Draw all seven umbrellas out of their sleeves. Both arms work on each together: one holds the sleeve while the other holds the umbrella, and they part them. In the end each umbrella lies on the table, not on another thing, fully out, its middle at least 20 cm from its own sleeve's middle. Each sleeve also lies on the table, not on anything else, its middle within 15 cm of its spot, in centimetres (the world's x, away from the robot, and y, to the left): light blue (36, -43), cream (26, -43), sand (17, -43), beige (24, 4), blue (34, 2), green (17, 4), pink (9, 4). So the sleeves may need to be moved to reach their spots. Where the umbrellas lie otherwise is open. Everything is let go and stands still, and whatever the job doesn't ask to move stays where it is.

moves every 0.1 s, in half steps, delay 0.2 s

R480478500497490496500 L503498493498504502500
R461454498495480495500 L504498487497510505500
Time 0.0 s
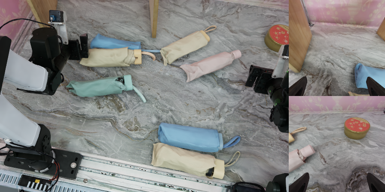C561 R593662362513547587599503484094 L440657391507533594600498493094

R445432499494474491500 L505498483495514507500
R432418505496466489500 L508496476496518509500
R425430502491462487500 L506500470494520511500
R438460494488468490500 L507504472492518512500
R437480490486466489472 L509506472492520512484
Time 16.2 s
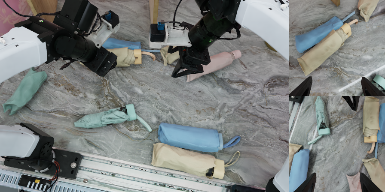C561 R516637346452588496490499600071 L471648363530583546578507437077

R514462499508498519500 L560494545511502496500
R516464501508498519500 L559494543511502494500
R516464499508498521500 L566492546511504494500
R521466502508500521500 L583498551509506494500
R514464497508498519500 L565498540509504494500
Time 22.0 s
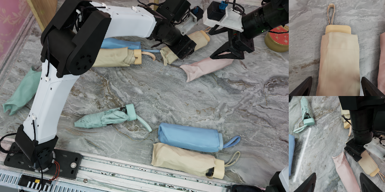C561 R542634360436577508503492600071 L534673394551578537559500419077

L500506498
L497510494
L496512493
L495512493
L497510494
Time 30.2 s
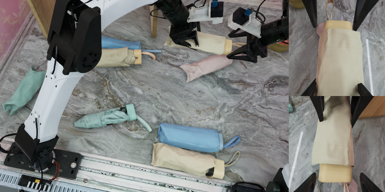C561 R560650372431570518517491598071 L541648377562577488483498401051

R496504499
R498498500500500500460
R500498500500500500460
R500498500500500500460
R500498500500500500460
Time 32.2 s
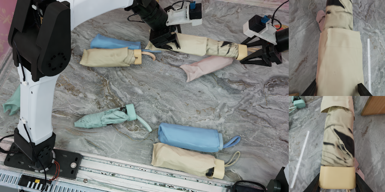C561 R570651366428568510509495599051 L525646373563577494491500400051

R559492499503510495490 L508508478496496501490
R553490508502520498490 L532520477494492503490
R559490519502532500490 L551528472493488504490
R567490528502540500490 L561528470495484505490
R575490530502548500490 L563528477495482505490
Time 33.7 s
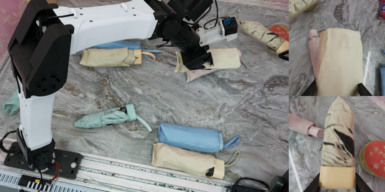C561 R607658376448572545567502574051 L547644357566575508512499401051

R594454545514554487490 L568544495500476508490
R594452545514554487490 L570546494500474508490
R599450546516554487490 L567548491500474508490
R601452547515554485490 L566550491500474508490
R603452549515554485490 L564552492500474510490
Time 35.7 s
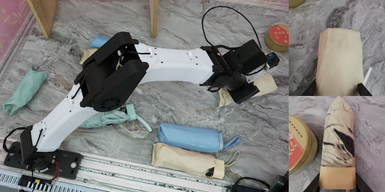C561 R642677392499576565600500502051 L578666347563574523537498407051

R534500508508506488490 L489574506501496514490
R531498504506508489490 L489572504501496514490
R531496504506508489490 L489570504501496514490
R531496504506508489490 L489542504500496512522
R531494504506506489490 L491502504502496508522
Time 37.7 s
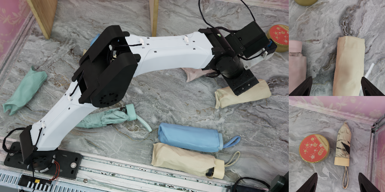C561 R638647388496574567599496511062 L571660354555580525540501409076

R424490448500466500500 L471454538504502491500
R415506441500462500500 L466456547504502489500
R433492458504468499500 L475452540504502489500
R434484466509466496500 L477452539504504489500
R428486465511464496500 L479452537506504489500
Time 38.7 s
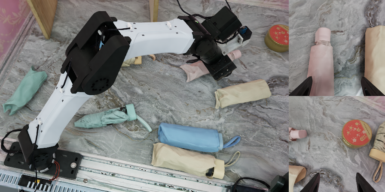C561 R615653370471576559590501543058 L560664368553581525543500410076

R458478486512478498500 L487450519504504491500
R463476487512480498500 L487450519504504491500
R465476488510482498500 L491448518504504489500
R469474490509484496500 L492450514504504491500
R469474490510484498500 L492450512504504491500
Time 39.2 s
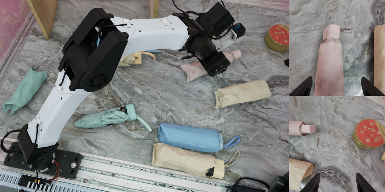C561 R610656367465575556586501552058 L557665372553581525543500410076

R469476488510486498500 L492450512506504491500
R469478488510486498500 L492452512504504491500
R474474491508488498500 L494450511504504491500
R479470498510490498500 L498446511506504491500
R484468499510492498500 L499448506506504491500
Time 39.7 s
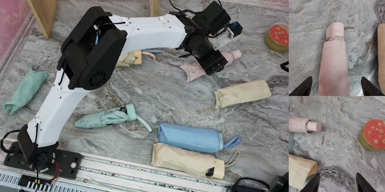C561 R607657365463575555583500556058 L556665373554581525543499410076

R484468499510492498500 L501448504506504491500
R484468499510492498500 L501448504504504491500
R484468499508492498500 L499448504504502491500
R487472498508494498500 L499452504505502493500
R491486498 L499468504
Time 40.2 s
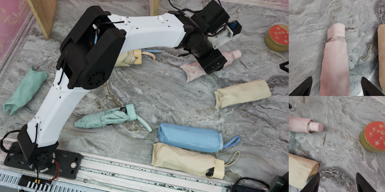C561 R606656365462574555582499558058 L556664374555580525542500409076

R495496497 L498492500
R497504496 L498508498
R497506496 L498512498
R500504498 L498512498
R500504498 L498512498
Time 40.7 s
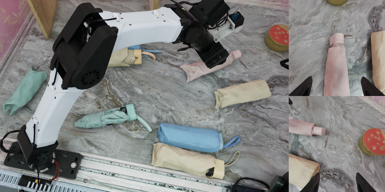C561 R605653365461573557580496559058 L556657375558577527542500409076

L500510500
L500510500
L500510500
L502508502
L502506502
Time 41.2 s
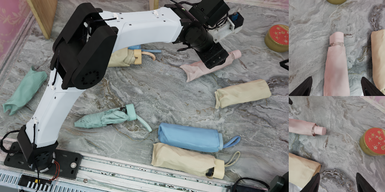C561 R604653365461573556580497559058 L555658374558577527542500409076

L502506502
L502506502
L502506502
L500506502
L500506500
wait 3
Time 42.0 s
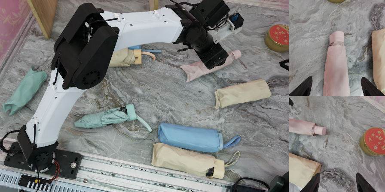C561 R604653365461573556580497559058 L555658375557578526542500409076

L498522502
L498544502
L496566503
L494584501
L496586503
L501576504
L503546506
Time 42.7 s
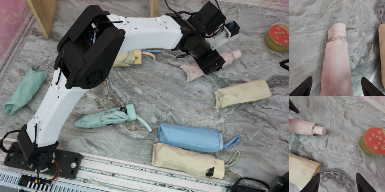C561 R604653365461573556580497559058 L555668374556579526542500409076

L503520504503500495500
L503502504503500495500
hold
hold
L496504499
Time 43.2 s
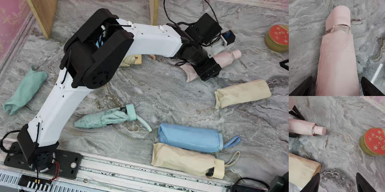C561 R604653365461573556580497559058 L555675375557578526542500409076

L496504499
hold
L500494502502500498460
L500494502502500498460
L500494500500500498460
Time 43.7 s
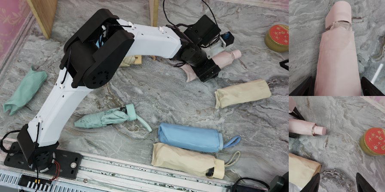C561 R604653365461573556580497559058 L555676375557578526542500409068

L500494500500500500460
L500494500500500500460
L500494500500500500460
L500494500500500500460
R466472505498494500500 L493464497500504500490
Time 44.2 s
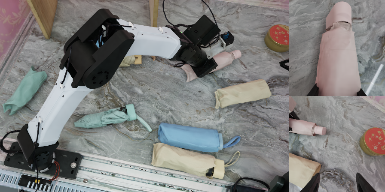C561 R604653365461573556580497559058 L555676375557578526542500409040

R432444507498490500500 L484432493500508500490
R412428509498486502500 L471430487500518500490
R416412508502486500500 L464430483502524498490
R440420506502490500500 L468436484503526493490
R442446497498486500500 L466444480504534491490
R439468492496478501500 L462448475504540489490
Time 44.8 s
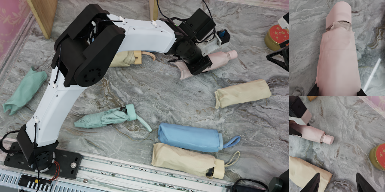C561 R590646366455573552574498567058 L549673373556580521536499407040

R434490486494468501500 L457450470504546489490
R434502486496458503500 L457446468506550487490
R435514488497452505500 L459444467506552487490
R432524485495450505500 L458446463506552487490
R427524484497448507500 L468450463504546487490
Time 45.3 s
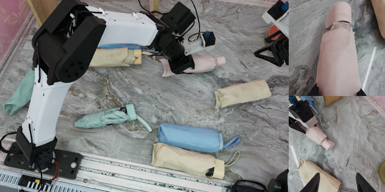C561 R579643365447574542561499579058 L537670370558581507517497401040

R425518482499448506500 L475456466504540487490
R449506488501462506500 L492460471502530487490
R455504488499466506500 L502464477502520489490
R459504488499468506500 L509466482500514490490
R455506490498466509500 L511464486500510490490
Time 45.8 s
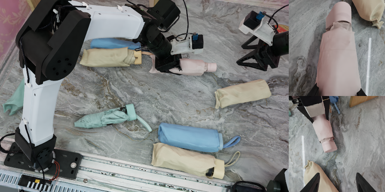C561 R567649363437574524537502593058 L530668366560580496496498400040

R463504489498474509500 L512464487500508488490
R469502488497478507500 L512464489500508488490
R473498487497482507500 L513466491502506489490
R472498491497482507500 L509476494501504494490
R472500491495482507500 L506490497
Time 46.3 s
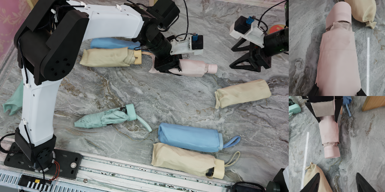C561 R561651362434573514522502598058 L530666365561579493492498400040

R474500491495484507500 L504500499
R474500491495484507500
R476498490495484507500 L502502502
R480496492495488507500 L503500504
R486494491493492507500 L503500504
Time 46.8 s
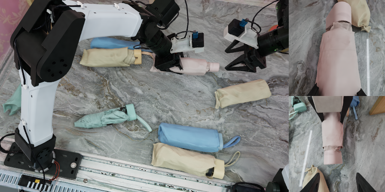C561 R558653362432573507513502599058 L531663364563577493491498400040

R488492492493496507500 L503500504
R491492494495496505500 L503502504
R491492494495498505500 L501504504
R491492494495498505500 L500504502
R491494494495498505500 L500504502
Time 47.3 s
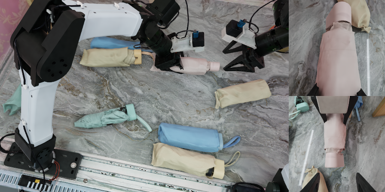C561 R557653361432573505510502600058 L531663364563577493491498400040

R493496495497498505500 L500506502
R497500496 L500506502
L500506500
L498506500
L498508500
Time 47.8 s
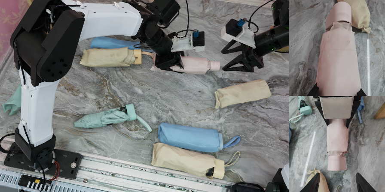C561 R555652360430571503508504600058 L531662365564577493491498400040

L498508500
L500506500
L498506500
L498506500
L498506500
L500504500
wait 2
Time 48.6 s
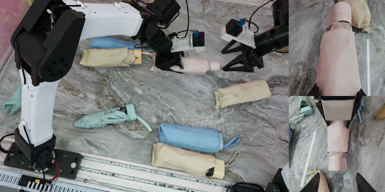C561 R555652360430571503508504600058 L531663365563577493491498400040

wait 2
R493516504
R484530503499500496500
R480542502
R477546498
R484542501
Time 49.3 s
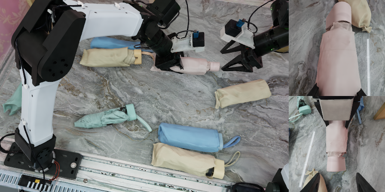C561 R554654361430571503508503600058 L531663365563577493491498400040

R493530504
R494526503
R494524499
R491528498
R489528496
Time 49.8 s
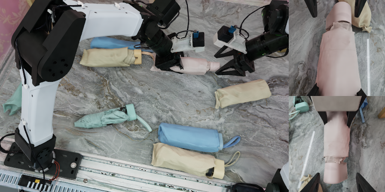C561 R552659361430571503507503600058 L531663365563577493491498400040

R489528498
R491526498
R495520497
R497516496
R499512496
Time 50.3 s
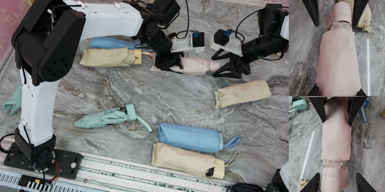C561 R550662361430571503507503600058 L531663365563577493491498400040

R499512494
R499512494
R499512494
R499510494
R500506498
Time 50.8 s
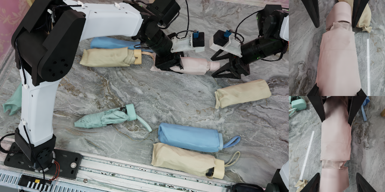C561 R550663361430571503508503600058 L531663365563577493491498400040

R502504500499500496460
R502502500500500498460
R502502500500500498461
R502500500500500500462
R502500500500500500462
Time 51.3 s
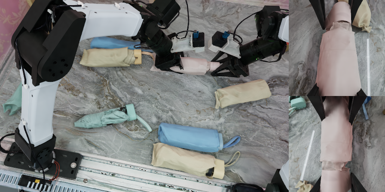C561 R550664361431572503508504600039 L531663365563577493491498400040

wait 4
R503502495500498500490 L477504498500498500490
R505504493500496500490 L455508497500496500490
R506508491500494500490 L429512490500494500490
R508508488500492502490 L406508486500492500490
R506504489501490504490 L399502485502492498490
R504498491501492504490 L428496488
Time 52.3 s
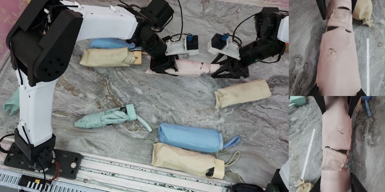C561 R551666360432573501507505600039 L525666364563577494493497400040

R506500491501492504490 L430498487502496498490
R511500492500492502490 L426498488504496497490
R513502491500492502490 L407500484504494499490
R511498494500494502490 L430496487
R511496496502494502490 L441494489
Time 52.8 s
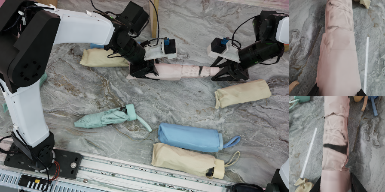C561 R551668359432573498502505600039 L510668362563577496499496400040

R514498497 L441496489506500497490
R524500506500504502490 L427498482504496497490
R529498515500512502490 L424498474502492498490
R537492533503526506490 L429504461500494498490
R542488547505538507490 L432508452498494500490
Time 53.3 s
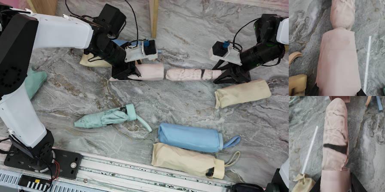C561 R553670358433574496501506600039 L497668362564577502504499400040

R546488556506548509490 L430510453496492501490
R547484562508552509490 L430508453496490501490
R546476570510554508490 L430510453496490501490
R548466576514554508490 L429512449494490501490
R550460580515554505490 L430514446494490501490
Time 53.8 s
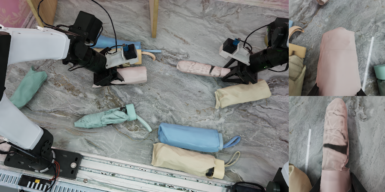C561 R563675363434575510525509596039 L484668357564576509513501401040

R557458583517554503490 L430516442492490502490
R561460584516556501490 L431516438490492502490
R565460583518558500490 L430518436488492502490
R567460583518558498490 L432520434488492502490
R571462584518558497490 L434522432486494501490
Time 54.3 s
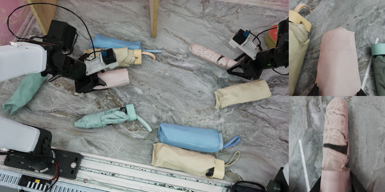C561 R571677373439574528553512584039 L470667354563576518524503403040

R571470584519554494490 L437522429486494501490
R568480576519550494490 L439520428485494499490
R551494561518536497490 L438524421487494498490
R538508550516526497490 L433528417487494498490
R532508539515516495490 L459526425485500497490
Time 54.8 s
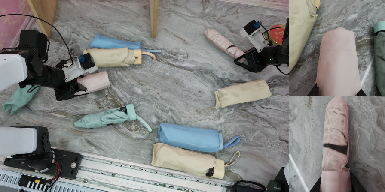C561 R579677382452575546576510564039 L455668350559576526535505407040

R528508529513512495490 L485534434485506495490
R525508522511508494490 L503540442486510492490
R524508520509508494490 L510544447486508492490
R524508518507508495490 L510538457488504492490
R523492516507506495526 L514524467493504493490
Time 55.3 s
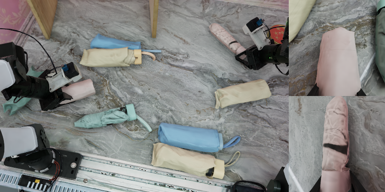C561 R581677386454572552580508560039 L445672344556578528540504408039

R521476514505506495526 L513516471493504493490
R521446512505504495523 L512512469491502494490
R513414512506502499500 L514510467488502492490
R511392516510502498500 L513510465488502492490
R509358515512500498500 L513490465488502492531
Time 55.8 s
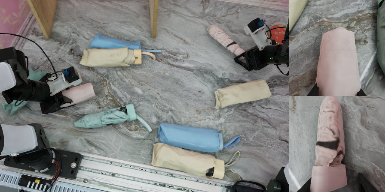C561 R583678386457574551581508557064 L445674343556578528539505408039

R506336511514498497500 L514468467488502492531
R502354498514496497500 L511438473491502494528
R494388481509494496500 L509414484495502497500
R489426465506492497500 L507408484493500497500
R483450456503488495500 L515410473491502496500
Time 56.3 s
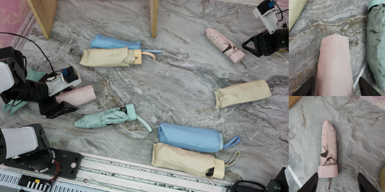C561 R584660387458574552582506557064 L446669341558577526538503408069

R480460449503484495500 L521414463487502494500
R481462455505486495500 L521436463487502494500
R481462453507484495505 L534458457489504494500
R477464447507482495505 L547476450489508494500
R470466430507478493500 L564488443495510495500
